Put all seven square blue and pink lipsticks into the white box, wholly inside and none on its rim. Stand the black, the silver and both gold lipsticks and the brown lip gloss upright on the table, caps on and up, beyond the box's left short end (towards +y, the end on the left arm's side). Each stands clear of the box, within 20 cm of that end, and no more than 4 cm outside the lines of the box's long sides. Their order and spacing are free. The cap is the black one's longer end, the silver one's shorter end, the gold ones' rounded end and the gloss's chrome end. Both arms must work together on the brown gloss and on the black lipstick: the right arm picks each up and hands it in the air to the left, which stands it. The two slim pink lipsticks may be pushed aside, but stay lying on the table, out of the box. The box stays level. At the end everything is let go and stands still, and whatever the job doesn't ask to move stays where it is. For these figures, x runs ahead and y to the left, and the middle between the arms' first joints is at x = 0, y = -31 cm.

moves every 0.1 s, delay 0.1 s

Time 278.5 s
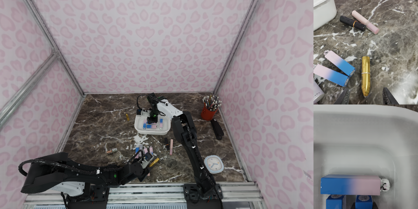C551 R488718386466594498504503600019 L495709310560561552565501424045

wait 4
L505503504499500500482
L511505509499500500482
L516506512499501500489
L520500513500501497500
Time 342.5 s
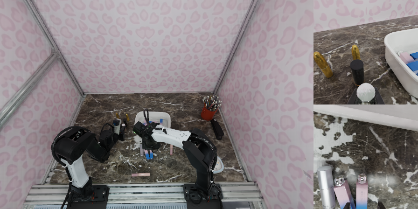C551 R493709336496599513600503509035 L449707372532526591594501467020

R501515504 L500504500
R502517503 L500506499
R502517503498499498500 L500506499
R502517503498499498500 L500506499
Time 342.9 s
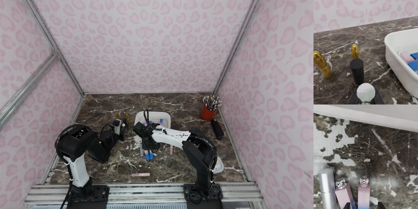C551 R492711337495599514599504509035 L449707373532524592594501467020

R502518502498499498500 L499506498
R503517501498499497500 L499506498
R503515501498499497500 L499506498
R503512501498499497500 L500506498
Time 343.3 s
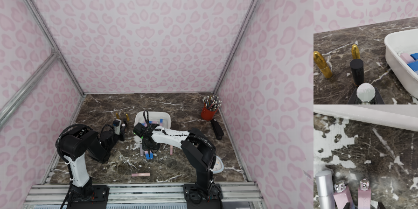C551 R492712337495599514599504509035 L449707373532524592594501467020

R503511501498499497500 L500506499
R504511501498499497500 L500506499
R504511501498499497500 L500506499
R503509501 L500506499
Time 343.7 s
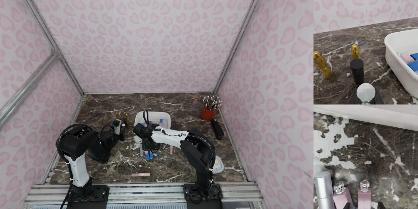C551 R492714337495599513599503510035 L449707373532524592594501467020

R502505501 L500506499
R501502501 L499506499
L499506499
L499505499
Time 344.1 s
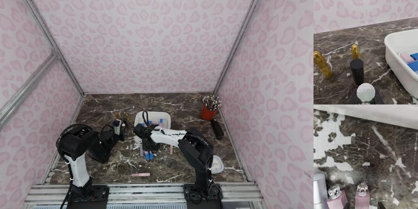C551 R493715337497599512599502511035 L449707373532523592594501467020

L500505499
L500505499
L500505499
L499505499498500500530
L499505499498500500530
L500504499499500500525
L501489502504500498500
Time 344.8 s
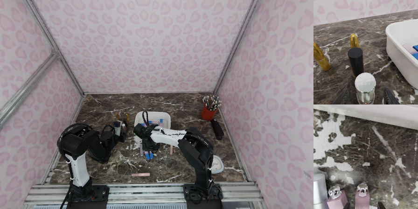C551 R493715337497599512599502511035 L448714371531532589594501467048

L502481505507500497500
L502481505507500497500
L502482504507500497500
R500505501 L499476497506500498500
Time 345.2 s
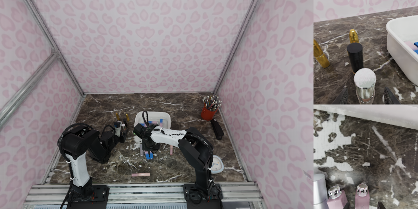C551 R493716337497599512599502511035 L448713371531531590594501467048

R500511501 L496473490505500498500
R500513500 L493468480503499499500
R501513499 L490471475501498500500
R500509500 L490480476498497501500
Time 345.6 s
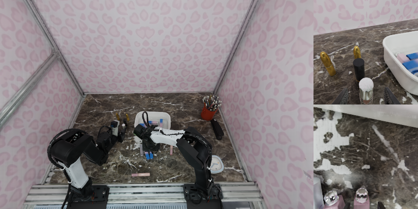C551 R493718337497599512599501510035 L447702368532522592594500467048

R499504501 L483484488494492502500
R499502501 L477488500490488503500
L475493505488487504500
L471495511484487505500
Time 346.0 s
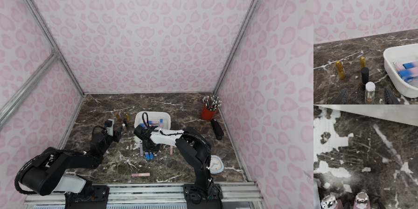C551 R493720337497599512599502510035 L443690364527519594596499472048

L465500514478487506500
L469505511479490506500
L468509497477491505500
L465517482473493505500
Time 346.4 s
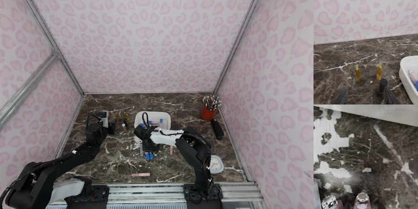C551 R493720337497599512599502510035 L434682370515528595599499484048

L472516481478495504500
L475511478478496503500
L478515473475497503500
L474514469472496502500
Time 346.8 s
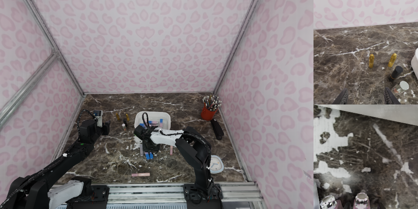C551 R493720337497599512599502510035 L424684366507546589600500492048

L475511467473496502500
L485512473478498501500
L488515473478499501500
L489513474478499501500
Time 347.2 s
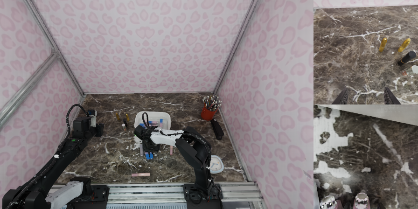C551 R493720337497599512599502511035 L417685360501562578600500499048

L489507478481499501500
L491506480482499501500
L493508480482500501500
L493508482482500501500
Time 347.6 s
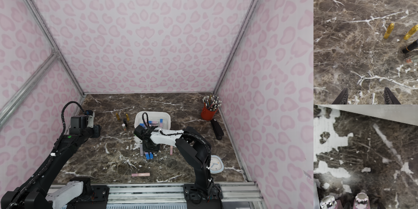C551 R493720337497599512599502511035 L413686355499575567600499502048

L493506484484500501500
L494505484486500501500
L494505484486500500500
L494504485487500500500
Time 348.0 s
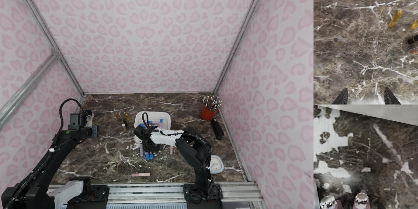C551 R493720337497599512599502511035 L411687353498581559600500504048

L496503488490500500500
L499502490493501501500
L500502492494502501500
L500500494496502501500
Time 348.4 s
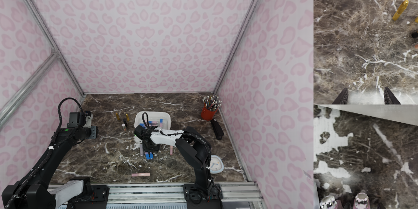C551 R493720337497599512599502511035 L410688351497585553600500506048

L500499496496502501500
L500499496497502501500
L500499497497501501500
L500501497
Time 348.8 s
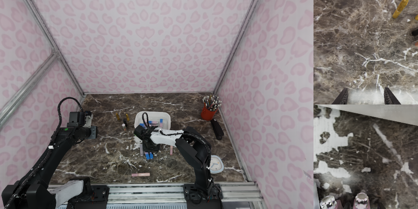C551 R493720337497599512599502511035 L410688350497586551600500505048

hold
hold
hold
hold
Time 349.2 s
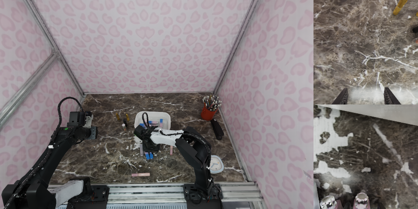C551 R493720337497599512599502511035 L410688349497587550600501504048

hold
R500500499500501500465
R500500499500501500465
R500500499500500500481
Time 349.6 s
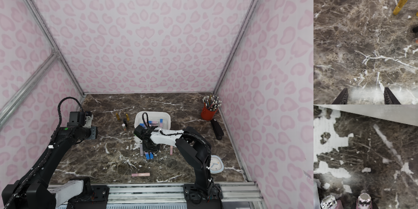C551 R493720337497599512599502510019 L410688349497587550600501504048

R500500499500500500481
R500500499500500500481
R501490500
R501480500
R502463511500501500490
R502447522
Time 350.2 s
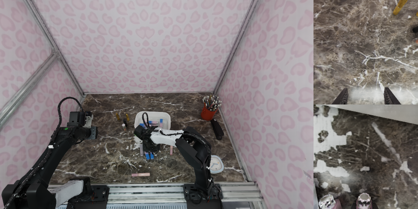C551 R494719337499599511599500510019 L410688349497587549600501504048

R503437539502502503490
R509437544501502502490
R514444544
R516452542498500499490
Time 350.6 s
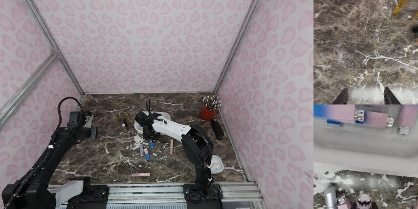C551 R494702351495599515600504505019 L410688349497587550600501504048

R515467536496499498490
R514475530495498497490
R510479522495498498490
R509483524496498499490
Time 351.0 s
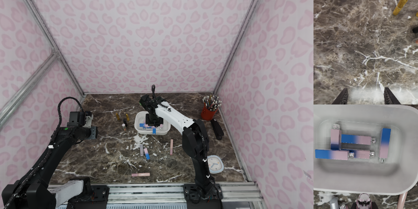C551 R498691366497599516600503502019 L410688349497587550600501504048

R509486528497499500490
R508490524
R508504523
R507515521497499500490
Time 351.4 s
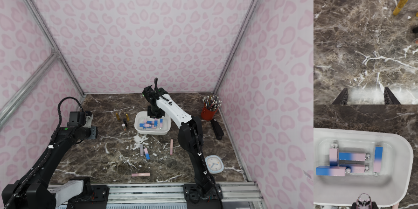C551 R501688377498599515600502500019 L410688349497587550600501504049

R503525519498500501490
R501530517
R498530512501501502490
R495529510502501503490
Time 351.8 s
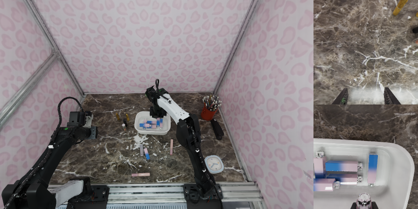C551 R505699382501599510600499498019 L410688349497587550600501504049

R492520509503500504490
R492517509503501504490
R493515509503502504490
R494514507502502503490
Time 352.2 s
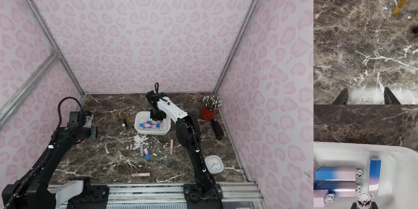C551 R504706382501599511600500498019 L410688349497587550600501504049

R495514505502502503490
R495512505502502503490
R495511504502502503490
R495507506502502503490
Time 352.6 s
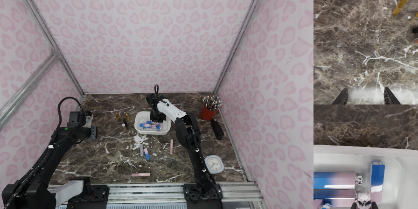C551 R504711382500599511600500497019 L410688349497587550600501504049

R495506506502502503490
R495506505501501503490
R496508503
R497507503
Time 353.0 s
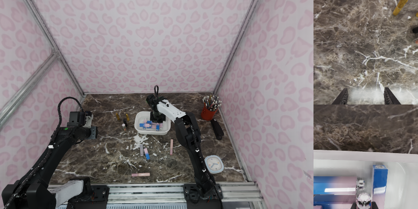C551 R504713383500599512600501497019 L410688349497587550600501504049

R497504502
R497502503
R497501502
R497501502
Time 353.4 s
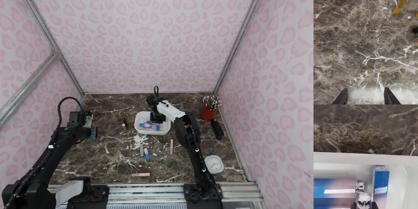C551 R504714383500599512600501497019 L410688349497587550600501504049

R497501502
R497500502
R498500501
R498499501
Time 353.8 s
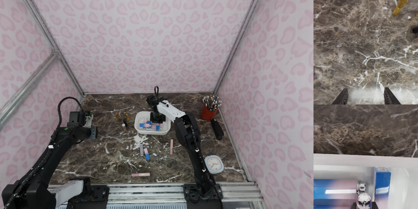C551 R504714383498599512600502497019 L410688349497587550600501504049

R498498501
R499498501
R499498501
R499499501
